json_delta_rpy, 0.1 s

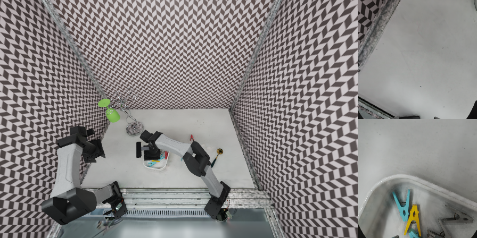R 240 82 65, -6 36 -93, 97 23 3, 49. L 175 388 177, 26 15 -96, 50 -87 0, 49. Camera -113 -88 881, 64 2 -77, 0 -100 -2

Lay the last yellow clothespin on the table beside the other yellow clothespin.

{"right": {"position": {"x": -0.5, "y": 1.1, "z": -2.6}, "rotation": {"roll": 0.3, "pitch": 0.1, "yaw": -0.2}}, "left": {"grip": 0.65}}
